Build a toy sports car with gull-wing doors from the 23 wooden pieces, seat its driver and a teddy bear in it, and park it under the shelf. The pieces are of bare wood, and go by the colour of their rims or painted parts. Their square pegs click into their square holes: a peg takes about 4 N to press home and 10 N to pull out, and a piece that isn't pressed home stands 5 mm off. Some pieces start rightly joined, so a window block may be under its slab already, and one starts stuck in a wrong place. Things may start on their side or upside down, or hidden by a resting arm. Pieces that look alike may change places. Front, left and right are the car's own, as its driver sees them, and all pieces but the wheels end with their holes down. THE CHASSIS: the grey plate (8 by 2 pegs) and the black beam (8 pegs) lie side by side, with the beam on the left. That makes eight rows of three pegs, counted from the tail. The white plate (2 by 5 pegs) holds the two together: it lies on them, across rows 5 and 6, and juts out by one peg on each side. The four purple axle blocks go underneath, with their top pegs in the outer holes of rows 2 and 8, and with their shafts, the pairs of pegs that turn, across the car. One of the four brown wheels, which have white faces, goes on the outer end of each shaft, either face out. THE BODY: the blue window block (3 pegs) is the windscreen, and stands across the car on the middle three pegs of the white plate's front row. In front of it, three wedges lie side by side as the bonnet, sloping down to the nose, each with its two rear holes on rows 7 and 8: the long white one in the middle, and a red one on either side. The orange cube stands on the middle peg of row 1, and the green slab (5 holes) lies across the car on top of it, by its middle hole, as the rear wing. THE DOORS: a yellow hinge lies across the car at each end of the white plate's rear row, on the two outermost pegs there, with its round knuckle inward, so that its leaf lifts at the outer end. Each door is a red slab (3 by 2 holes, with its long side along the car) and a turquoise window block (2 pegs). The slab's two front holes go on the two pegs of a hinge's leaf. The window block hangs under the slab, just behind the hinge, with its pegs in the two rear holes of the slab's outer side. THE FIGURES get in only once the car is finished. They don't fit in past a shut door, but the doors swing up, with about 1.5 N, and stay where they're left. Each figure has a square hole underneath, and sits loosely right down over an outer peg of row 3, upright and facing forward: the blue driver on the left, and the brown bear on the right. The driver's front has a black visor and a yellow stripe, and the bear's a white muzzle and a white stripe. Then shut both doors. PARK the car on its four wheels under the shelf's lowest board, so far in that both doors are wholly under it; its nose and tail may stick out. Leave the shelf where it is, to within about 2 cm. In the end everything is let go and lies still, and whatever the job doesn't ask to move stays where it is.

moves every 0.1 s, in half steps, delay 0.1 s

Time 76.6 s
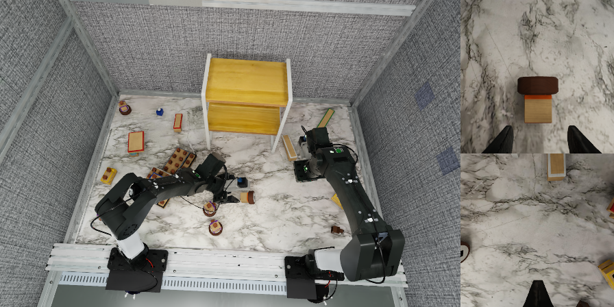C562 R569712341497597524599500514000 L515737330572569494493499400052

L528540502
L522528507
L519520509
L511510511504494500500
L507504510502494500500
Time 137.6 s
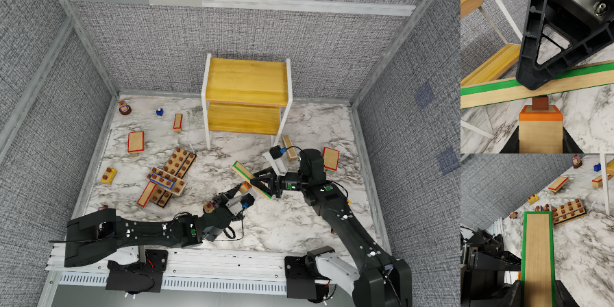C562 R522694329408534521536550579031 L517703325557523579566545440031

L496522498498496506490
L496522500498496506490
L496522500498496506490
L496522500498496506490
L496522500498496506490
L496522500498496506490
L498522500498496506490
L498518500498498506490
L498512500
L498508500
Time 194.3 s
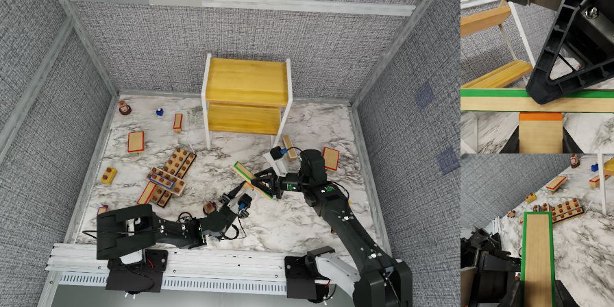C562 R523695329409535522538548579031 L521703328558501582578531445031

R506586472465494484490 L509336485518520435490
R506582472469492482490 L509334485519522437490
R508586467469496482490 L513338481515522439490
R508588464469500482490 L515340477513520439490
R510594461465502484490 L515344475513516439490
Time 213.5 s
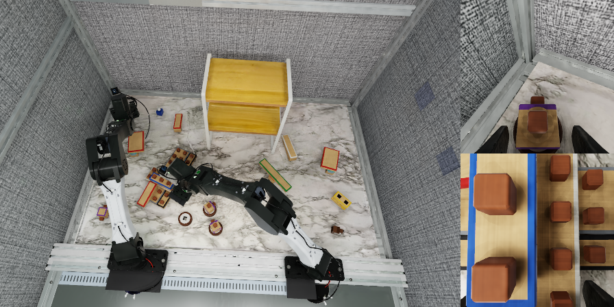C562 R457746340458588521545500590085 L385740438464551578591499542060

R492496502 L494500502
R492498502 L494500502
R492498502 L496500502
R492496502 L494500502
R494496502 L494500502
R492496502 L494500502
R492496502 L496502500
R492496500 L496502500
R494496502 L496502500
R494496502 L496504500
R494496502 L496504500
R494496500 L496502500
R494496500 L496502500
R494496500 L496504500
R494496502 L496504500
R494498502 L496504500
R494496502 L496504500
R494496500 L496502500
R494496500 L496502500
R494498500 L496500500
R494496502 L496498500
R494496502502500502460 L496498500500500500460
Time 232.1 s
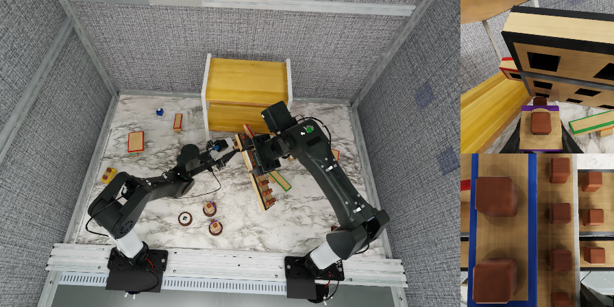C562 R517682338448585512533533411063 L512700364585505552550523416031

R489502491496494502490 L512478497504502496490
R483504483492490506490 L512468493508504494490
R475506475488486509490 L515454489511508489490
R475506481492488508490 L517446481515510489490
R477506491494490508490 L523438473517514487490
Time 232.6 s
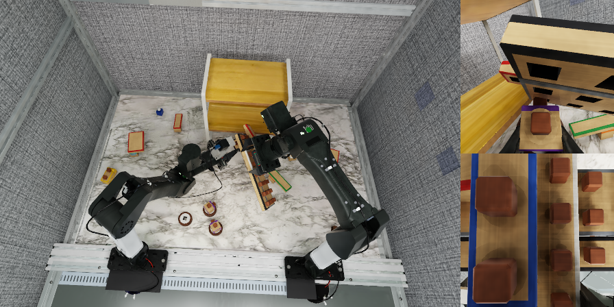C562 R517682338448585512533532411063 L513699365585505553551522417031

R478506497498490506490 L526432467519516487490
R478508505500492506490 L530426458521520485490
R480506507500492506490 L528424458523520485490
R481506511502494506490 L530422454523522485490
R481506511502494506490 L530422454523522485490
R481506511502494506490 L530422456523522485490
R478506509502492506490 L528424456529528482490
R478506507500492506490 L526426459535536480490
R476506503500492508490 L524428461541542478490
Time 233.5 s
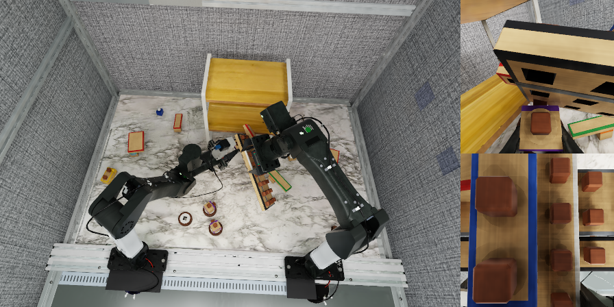C562 R517682338449585511534532411063 L514699365585505552550522416031

R476504499498490508490 L524428463545546477490
R475500491499488510490 L522426463547546477490
R473496483495488512490 L520426465547542477490
R468496474491484515490 L518426467545540477490
R466496464487482515490 L518426469543536480490
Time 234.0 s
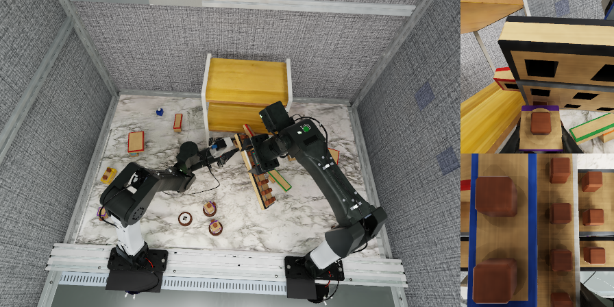C562 R517684339449585512534532411063 L514701367591496541541527413031

R459496450481478519490 L518420469537526482490
R452496437477474521490 L518412469533518482490
R448496433473472524490 L520406465533514482490
R442494429469470524490 L524394463537514480490
R442492431467472526490 L524396463537514480490
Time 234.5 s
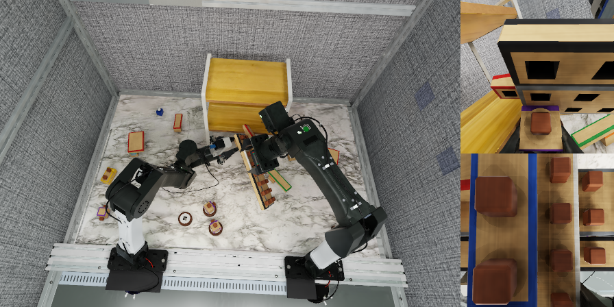C562 R517684339449585511534532412063 L515700367593492535536530412031

R444490435465472526490 L524398463539512478490
R444492433467474528490 L524398463537510478490
R444496431469476528490 L524398463535510476490
R442502427471476528490 L524398463533510478490
R440506425475476525490 L524396461531510480490
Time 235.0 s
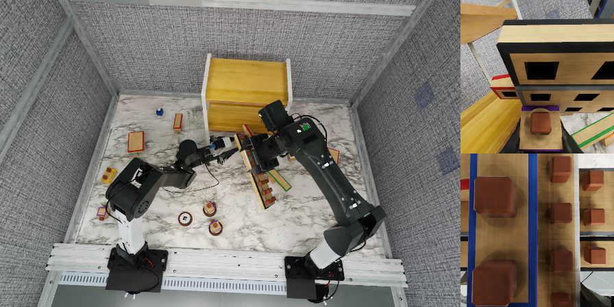C562 R517683339449585510534531411063 L515700367593492535535530411031

R442504425477472523490 L524394461529514482490
R444504427477468521490 L522394463529516484490
R448502431477464521490 L520394465529516482490
R450500431475464521490 L520396467529518482490
R450498431473466524490 L520396467531516480490
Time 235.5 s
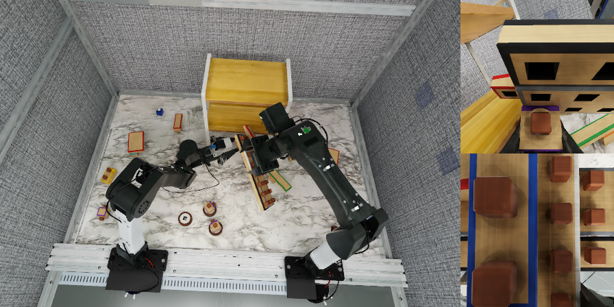C562 R517684338448585511533532411063 L515700367594492534535530411031

R450496433473466526490 L520396467531514478490
R446496431471468524490 L520398465531512478490
R444496431471470524490 L520396465533510478490
R459494446479476517490 L517416473525508483490
R472494461485484513490 L511438481519506487490
R489488479494492506490 L505462490510502493490
R508484496502500500490 L498486498502500498490
R506484496 L500486496
R506484494 L500484494
R506484494 L502484494
R506484494 L502484494
R506484494 L502484494
R506484494 L500484494
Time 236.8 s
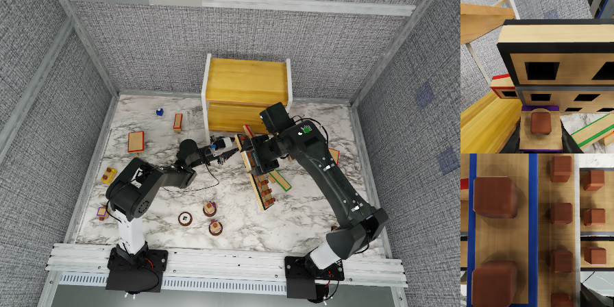C562 R517684338448585511533532411063 L515700367594492534534531411031

R504486494 L500484496
R502488496 L498486498
R502492498 L498490498
R502492496 L498492498
R502492496 L498492496
R502492496 L498492498
R502492498 L498492498
R502492498 L498492498
R502494498 L498492498
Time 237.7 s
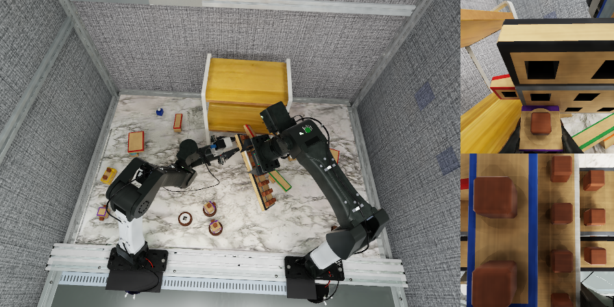C562 R517683338448585511534532412063 L516699366594491533534531411031

R502494498 L498494498
R502494498 L498494498
R502494498 L498494498
R502494498 L498494498
R502496498 L498496498
R502496498 L498496498
hold
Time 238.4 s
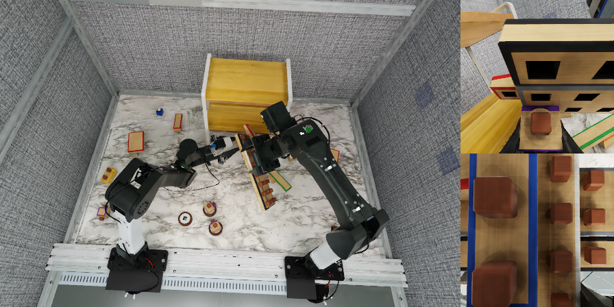C562 R517682338448585511534533412063 L516698366594491533534531411031

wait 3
L498498498502500498515
L498498498502500498515
L498498498502500498514
hold
hold
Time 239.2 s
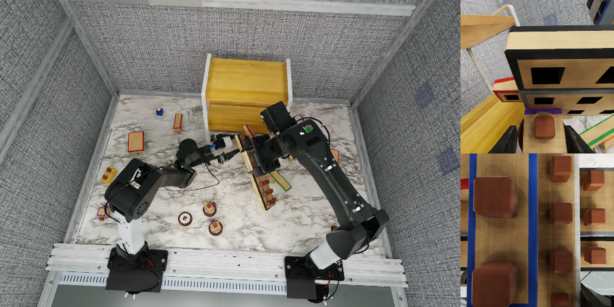C562 R517682337448585511534532412063 L516698366594491533534531411044

L498504500
L500506500
L500508500
L490508495
L479506491496500502500
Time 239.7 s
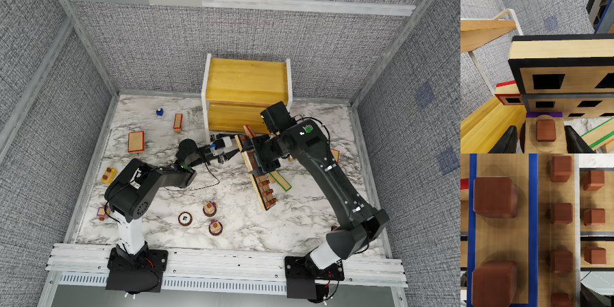C562 R517682337448585511534532412063 L516697366594489533534532412045

L453500475494500504500
L430488464494500502500
L442494435472492508500
L469508412451488513500
L488544387433482524500
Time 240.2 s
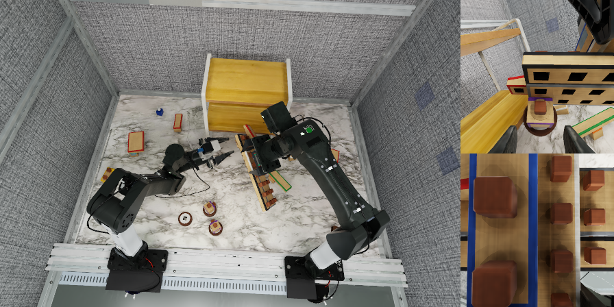C562 R517682337448585511534533412063 L506693358593491536537528411045

L486578385424476532500
L462626398420466542500
L443656407423462550500
L421672416431460558500
L407672419439460559500
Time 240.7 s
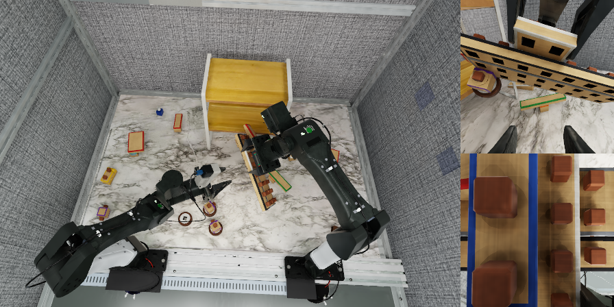C562 R517682338448585512534533412063 L503697331589516542543502410045

L400662431451462559500
L397656440461466558500
L405638457471470552500
L416620467477474547500
L441590483484482535500
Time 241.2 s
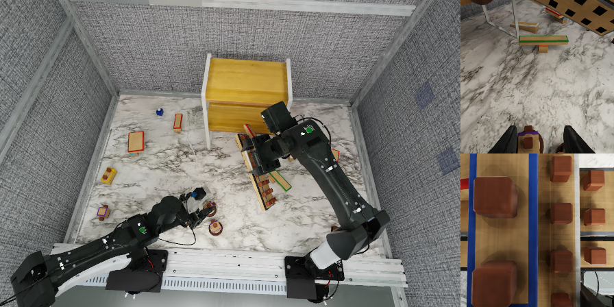C562 R517682338448585512534533412063 L488717316574547549557495418045

L460568494489486527500
L474548499493492518500
L482536501495494514500
L488528499495496512500
L490528499495498510500
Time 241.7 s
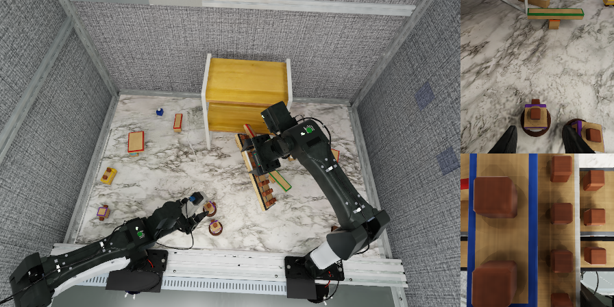C562 R517682338448585512534533412063 L483724315566555551562498422045

L490526499495498510500
L490526499497498510500
L492526496497500510500
L490526499495498510500
L490526499495498510500
L492526496495498510500
L492526496497500510500
L492526498497500510500
L492526498497500510500
L492526498497500510500
L492526496497500510500
L492526496497500510500
L492526496497500510500
L492526498497500510500
L492526498497500510500
L492520498496500508500
L494516498496500508500
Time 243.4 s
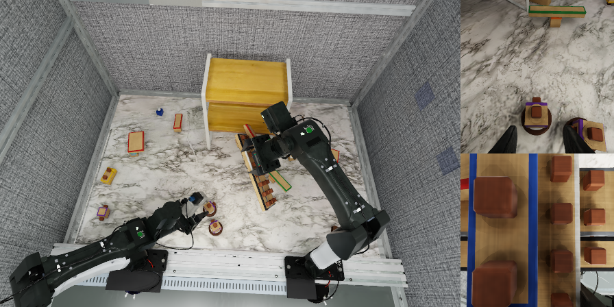C562 R517682337448585511534533412063 L483725315565556551563498422045

L494516498496500508500
L494518498496500508500
L494514498498500506500
L494514498498500506500
L494514498498500506500
L498528504498500508508
L502540508498500508508
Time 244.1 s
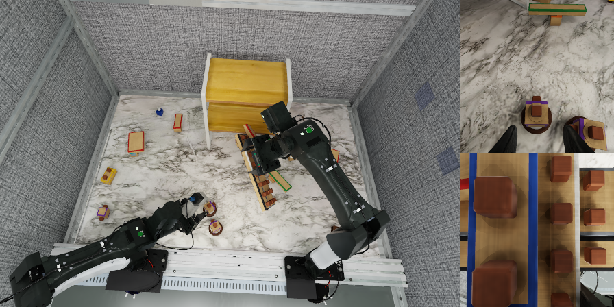C562 R517682337448585511534533412063 L482725315565556551563498422046

L511552513498500506500
L517556519
L523544523
L530530526508502494500
L529510524510502491500
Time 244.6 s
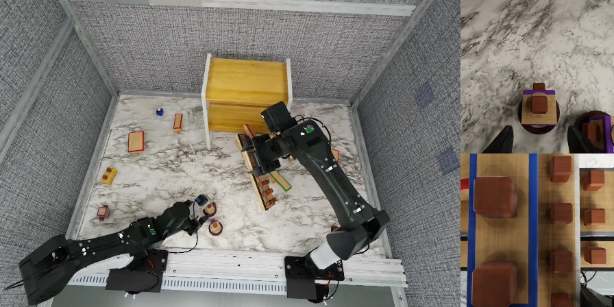C562 R517682337448585511534533412063 L483738316560564548564499423052

L525500523509502489500
L519492517510502491500
L511494509506502494500
L504498504
hold
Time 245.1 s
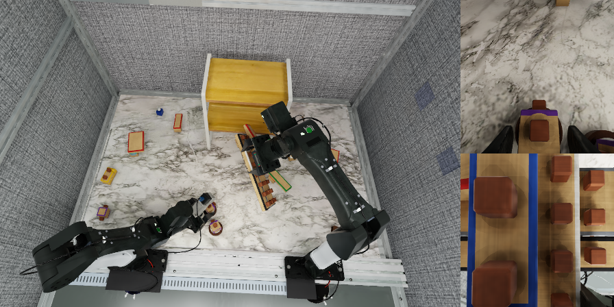C562 R517682337448585511534533412063 L487739319563559551564499423052

L498506500
L498508500
L498508500
L498508500
L496508500
L496508500
L496510500
L498508498
L498508498
L496510498
L496510500
L496510498
L498508500
L498508500
L498508500
L498508500
L498508500
L498508500
L498506498
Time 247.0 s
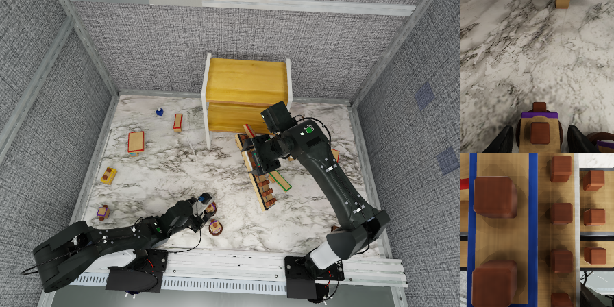C562 R517682337448585511534533412063 L487739319563559551563499423052

hold
hold
hold
L500502500500500500460
L500502500500500500460
L500500500500500500466
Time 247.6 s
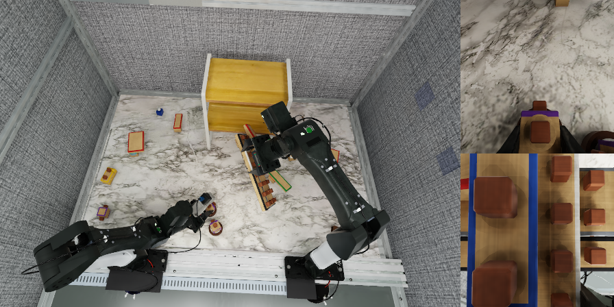C562 R517682337448585511534533412063 L487739319563559551563499422032

L500500500500500500470
L500502500500500502470
L500502500500500502470
L500502500
L500500500
hold
L500500500
R508496498502496500490 L500492500
R514490495506492502490 L500484500
R535476486516480505490 L502456500
R555460475524470507490 L504430502
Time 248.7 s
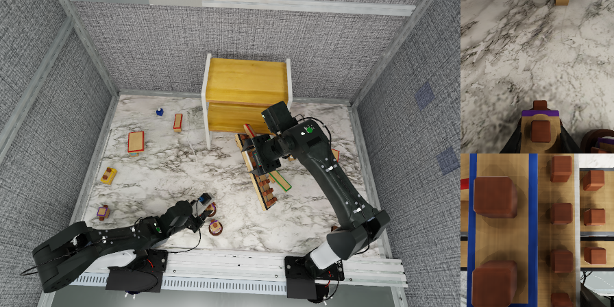C562 R518682338448584512536534413063 L486739319562560550563500422031

R572438458539456512490 L503394522504512494490
R577424444551444513490 L496382536506522492490
R560434435559434517490 L481388547511534489490
R539446436563426517490 L480394539517548487490
R511464443565422518490 L496392542537562482490
